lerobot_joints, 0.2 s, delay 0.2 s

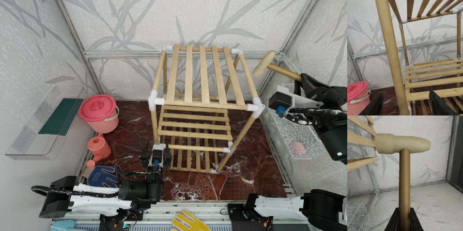R joints 57 68 130 -52 55 -93, 194 -256 644, 99 4 11, -11 -12 99, 15. L joints -85 60 29 82 -77 58, 178 118 363, 98 -6 18, -4 -99 -14, 61. Camera -120 64 893, 63 -1 -78, 0 -100 1
{"right_j1.pos": 57.5, "right_j2.pos": 67.8, "right_j3.pos": 130.5, "right_j4.pos": -52.0, "right_j5.pos": 54.7, "right_j6.pos": -92.5, "right_grip.pos": 15, "left_j1.pos": -85.4, "left_j2.pos": 60.2, "left_j3.pos": 29.0, "left_j4.pos": 81.7, "left_j5.pos": -76.9, "left_j6.pos": 58.1, "left_grip.pos": 65}

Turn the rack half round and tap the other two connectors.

{"right_j1.pos": 57.5, "right_j2.pos": 67.8, "right_j3.pos": 130.5, "right_j4.pos": -52.0, "right_j5.pos": 54.7, "right_j6.pos": -92.5, "right_grip.pos": 0, "left_j1.pos": -83.2, "left_j2.pos": 57.6, "left_j3.pos": 26.8, "left_j4.pos": 77.9, "left_j5.pos": -76.8, "left_j6.pos": 51.0, "left_grip.pos": 64}
